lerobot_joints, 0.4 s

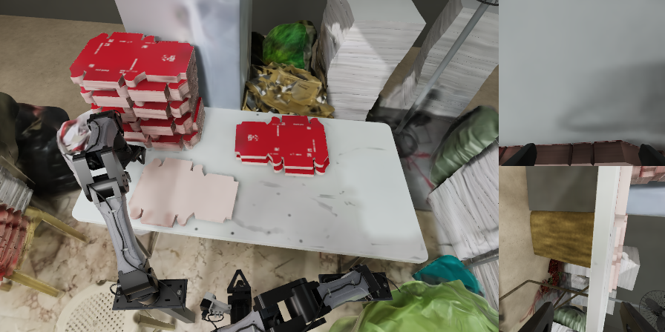R joints 109 144 90 -79 66 45, 35 45 1, 95 3 -31, 30 3 95, 58. L joints 17 140 124 -80 4 -52, 430 433 32, -10 -10 -99, 93 -36 -5, 87. Camera -155 31 907, 56 -3 -83, -3 -100 1
{"right_j1.pos": 109.4, "right_j2.pos": 144.3, "right_j3.pos": 89.8, "right_j4.pos": -78.7, "right_j5.pos": 65.9, "right_j6.pos": 45.4, "right_grip.pos": 63, "left_j1.pos": 17.5, "left_j2.pos": 140.2, "left_j3.pos": 124.0, "left_j4.pos": -80.1, "left_j5.pos": 4.3, "left_j6.pos": -51.9, "left_grip.pos": 95}

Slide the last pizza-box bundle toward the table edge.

{"right_j1.pos": 109.4, "right_j2.pos": 144.2, "right_j3.pos": 89.8, "right_j4.pos": -78.7, "right_j5.pos": 65.9, "right_j6.pos": 45.4, "right_grip.pos": 63, "left_j1.pos": 17.9, "left_j2.pos": 141.6, "left_j3.pos": 123.3, "left_j4.pos": -77.3, "left_j5.pos": 7.4, "left_j6.pos": -51.2, "left_grip.pos": 94}
